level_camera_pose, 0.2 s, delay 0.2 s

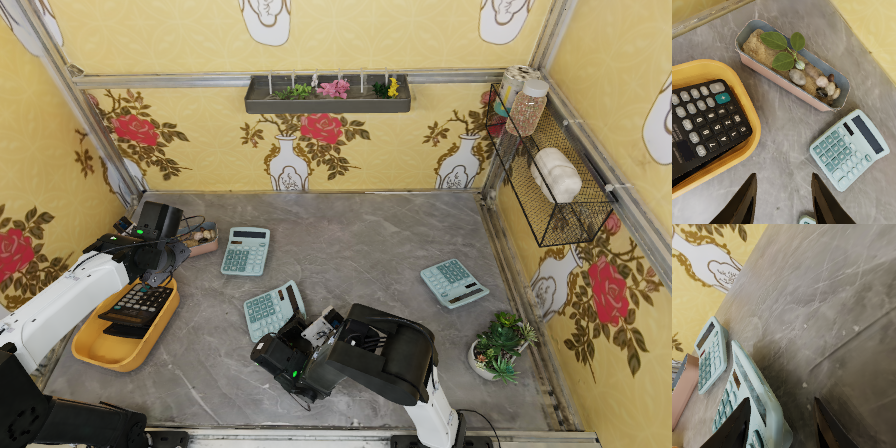R -100 825 423, -2 42 91, 62 72 -32, 46. L -398 673 501, -28 78 56, 65 -27 71, 41. Camera 859, -2 75 67, 100 3 0
R475706356498542591562572468046 L401668375472578556565473571041

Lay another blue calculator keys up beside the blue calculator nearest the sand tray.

R474708357494543590561573470017 L401668375472578556565472571041
